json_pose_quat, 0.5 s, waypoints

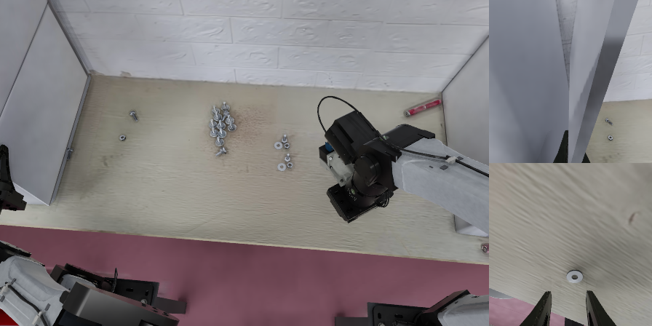R 213 -164 37, -2 1 -100, 54 -84 -2, 36. L 205 446 216, 100 4 1, 4 -99 -11, 4. Camera -4 1 703, 41 7 -91, 9 -100 -4
{"right": {"position": [0.213, -0.164, 0.037], "rotation": [0.009, -0.959, -0.282, 0.006], "gripper": 0.036}, "left": {"position": [0.205, 0.446, 0.216], "rotation": [0.055, -0.704, 0.024, -0.707], "gripper": 0.004}}

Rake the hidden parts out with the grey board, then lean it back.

{"right": {"rotation": [0.009, -0.959, -0.283, 0.006], "gripper": 0.035}, "left": {"position": [0.204, 0.451, 0.219], "rotation": [0.082, -0.702, 0.028, -0.707], "gripper": 0.000}}
